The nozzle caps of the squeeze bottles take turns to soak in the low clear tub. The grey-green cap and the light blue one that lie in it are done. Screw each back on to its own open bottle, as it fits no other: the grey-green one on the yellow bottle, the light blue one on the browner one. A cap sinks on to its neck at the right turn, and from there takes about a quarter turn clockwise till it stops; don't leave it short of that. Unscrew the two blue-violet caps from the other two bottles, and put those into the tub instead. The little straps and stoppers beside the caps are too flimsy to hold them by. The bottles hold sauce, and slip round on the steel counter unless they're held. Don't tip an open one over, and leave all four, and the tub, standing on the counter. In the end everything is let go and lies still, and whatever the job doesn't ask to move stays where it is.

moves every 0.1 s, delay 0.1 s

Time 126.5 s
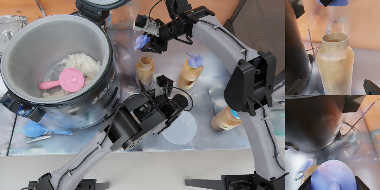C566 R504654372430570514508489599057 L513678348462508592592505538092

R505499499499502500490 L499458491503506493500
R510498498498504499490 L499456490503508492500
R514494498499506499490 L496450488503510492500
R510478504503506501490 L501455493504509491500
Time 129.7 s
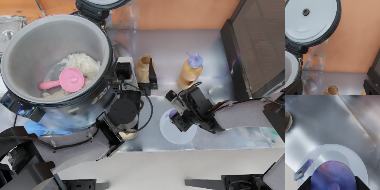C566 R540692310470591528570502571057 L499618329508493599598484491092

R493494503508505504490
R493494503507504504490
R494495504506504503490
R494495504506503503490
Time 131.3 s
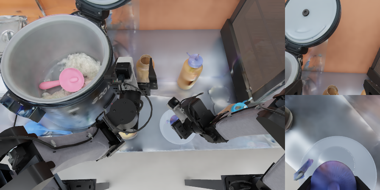C566 R541694305469589532573501568057 L499618329508493599598484491092

R498498503
R499499503
hold
hold
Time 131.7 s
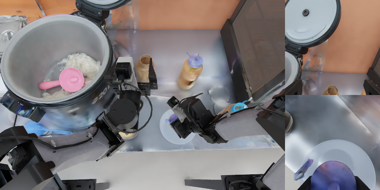C566 R540694306469589534574500567057 L499618329508493599598484491092

hold
R498506501
R497513503501500501490
R497518504
R495518505502500503490
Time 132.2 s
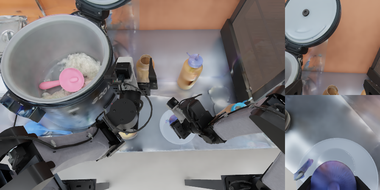C566 R541697306470589533574500567057 L499618329508493599598484491092

R493513507503500504490
R492511508504500504490
R492509508504500504490
R491510508503499504490
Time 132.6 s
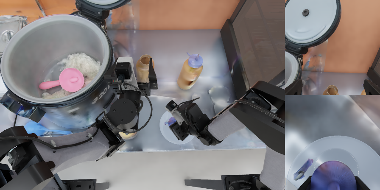C566 R540704306469589534574500567057 L499618329508493599598484491092

R491509509503499504490
R489509510503499504490
R489508511504499504490
R489509510503499504490
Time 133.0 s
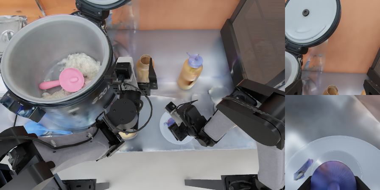C566 R540709307468588535574500567057 L499618329508493599598484491092

R491510508503499504490
R492510506502499503490
R493506505502499503490
R493505505501499503490
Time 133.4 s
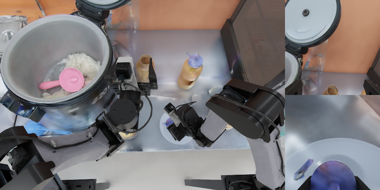C566 R539713308468587536574500567057 L499618329508493599598484491092

R494504505
R494505504
R498503500500499501490
R500502498
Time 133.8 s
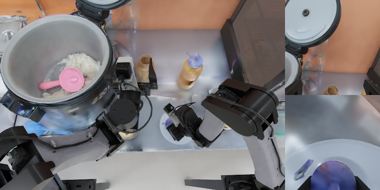C566 R539715308467587537574500567057 L499618329508493599598484491092

R501501497499499500490
R502502495
R502502495
R502502495
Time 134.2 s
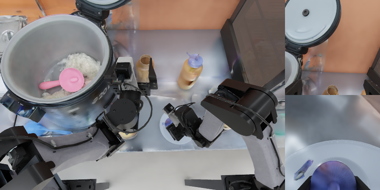C566 R539715308467587537574500567057 L499618329508493599598484491092

R502502495
R502502495
R502502495
R502502495
R503502495
R502502497
R501501498
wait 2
R500501499499500500514
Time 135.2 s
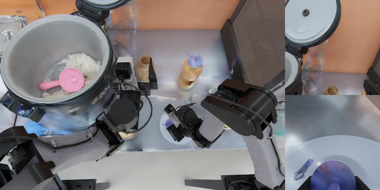C566 R539716308467587537574500567057 L499618329508493599598484491092

R500501499499500500510
R500501499499500500509
hold
hold
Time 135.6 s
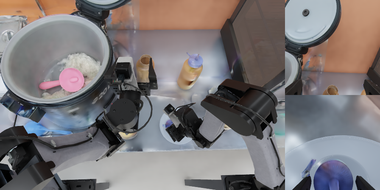C566 R539716308467587536574500567067 L499618329508493599598484491092

hold
R505491495
R508482491
R513469486
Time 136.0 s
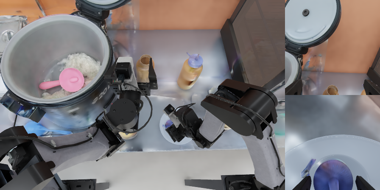C566 R540716307467588535574500567067 L499618329508493599598484491092

R511456488
R509450491503500502500
R504463496503500502500
R510468503500505499525
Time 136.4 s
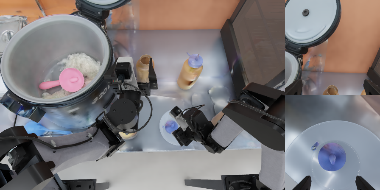C566 R544704302467587535574501567067 L499618329508493599598484491092

R517470510497510497525
R520465515497514496513
R521464525497517496500 L506505502499501500500
R521468530495519495500 L511510504498502501500
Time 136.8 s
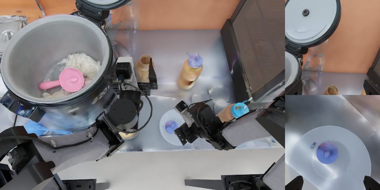C566 R547695304470589535578502562091 L499618329508493599598484491092

R523473530494519494500 L513512505498503501500
R527472528493520495500 L522516508498504501500
R529470526492519495500 L531517511498506501500
R528468526492519496500 L535517512498507500500
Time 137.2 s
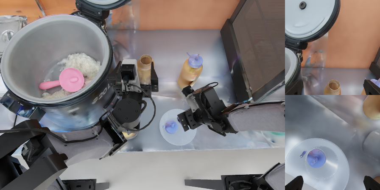C566 R553688313479592534588503547091 L501625331509498600599489491092

R527467527492518497500 L537516512499508499500
R528467526491517498500 L540515511500508498500
R530466525491517499500 L543517511500509498500
R522473516493513499500 L535508506501508497500
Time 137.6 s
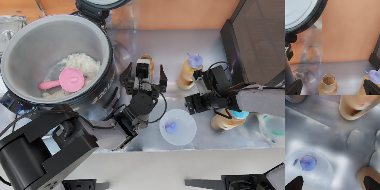C566 R561680324487595530595504530091 L509635336513504599599495487092

R520475513493512500500 L534505505502508496500
R520475513491512501500 L536505506502508496500
R523470520491514502500 L542512508502508497500
R521474519493512501500 L536510505501508498500
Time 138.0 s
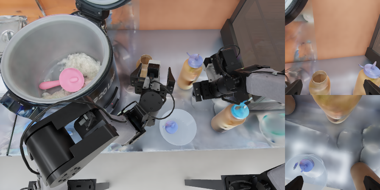C566 R567673331490596526598506517091 L517642339518507598598497482092

R517476514491513501500 L537511504501508498500
R514475512489513501500 L539512504502508499500
R514470518489516502500 L544519506501509500500
R513475513492514501500 L536516502501508500500
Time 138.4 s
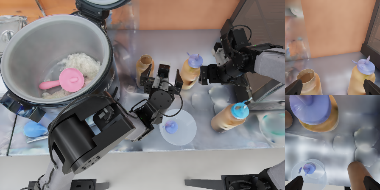C566 R571664340491597522600508505091 L526649342523509597597498477092

R501478509490514501500 L535515502501508500500
R489481505488514501500 L537516503502508500500
R482478512487517501500 L542522505502509501500
R485483505490513500500 L533517501501508501500
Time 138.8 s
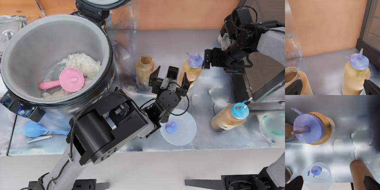C566 R572657349492598518599510490091 L534657344528511595596500472092

R486488502491513499500 L532517501501509501500
R488494502490515498500 L534518504502509499500
R486495510491516498500 L538523507502510499500
R488497512493515497500 L534531507502511499500
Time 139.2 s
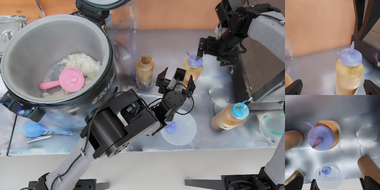C566 R566654354492599513597511477091 L542664346534512593594501466092

R492498507494513496500 L529529507503511499500
R496499504494511495500 L525522508504510497500
R500498501495508495500 L520510506504508496500
R502499500497506495500 L514503507505506495500
